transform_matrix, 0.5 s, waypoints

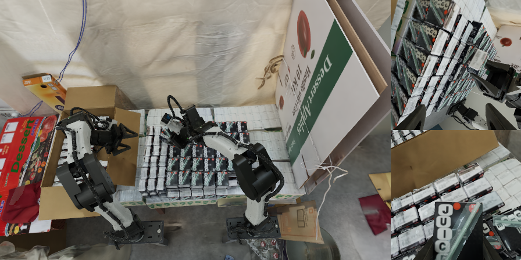R 361 90 119, 22 68 -70, 89 -43 -13, 47. L 325 245 170, 21 -72 -66, 42 -55 72, 68. Camera -81 3 967, 49 -2 -87, -4 -100 0
right matrix: 0.393 0.892 0.224 0.361 0.597 -0.433 0.676 0.090 0.699 -0.132 -0.702 0.119; gripper: 0.047
left matrix: 0.884 0.418 0.210 0.325 0.430 -0.547 -0.718 0.245 -0.185 0.725 -0.663 0.170; gripper: 0.068

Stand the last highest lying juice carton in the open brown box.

right matrix: 0.046 0.999 -0.003 0.345 0.539 -0.023 0.842 0.085 0.841 -0.040 -0.540 0.159; gripper: 0.040
left matrix: 0.989 0.089 0.116 0.336 0.143 -0.426 -0.893 0.181 -0.030 0.900 -0.435 0.195
